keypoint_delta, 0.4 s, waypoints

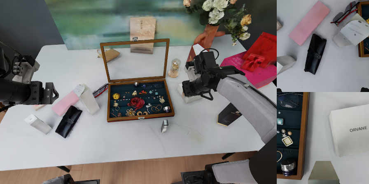R 225 538 387, -6 90 43, 99 -1 17, 22. L -341 395 269, -2 88 48, 100 0 5, 92. Camera 696, -2 82 58, 100 2 0

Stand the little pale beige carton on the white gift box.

R587505588487492502463494508 L500500500
